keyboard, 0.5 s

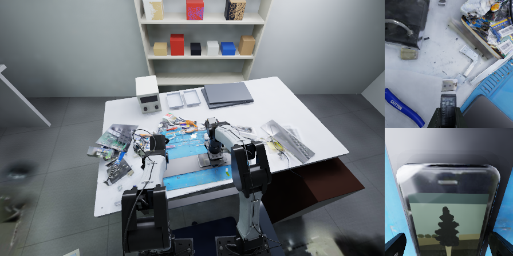R 116 781 432, -1 100 1, 22 1 -98, 91. L -188 737 363, -41 86 30, 58 -1 81, 16. Camera 806, 1 78 63, 100 -2 0

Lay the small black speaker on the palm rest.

R> d6 r45 w3 i2 L> d62 f2 w9 k1 q1 l1 x16
